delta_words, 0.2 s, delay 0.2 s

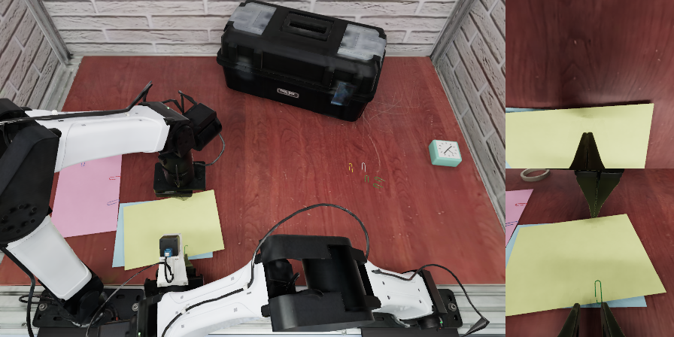R -145 672 201, -10 53 84, 99 5 9, 22. L -152 668 350, -8 100 1, 99 8 9, 0. Camera 707, 0 85 53, 100 0 0

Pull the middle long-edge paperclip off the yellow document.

R right 8 down 2 away 6 tipaway 4 tipright 3 open 1 L right 0
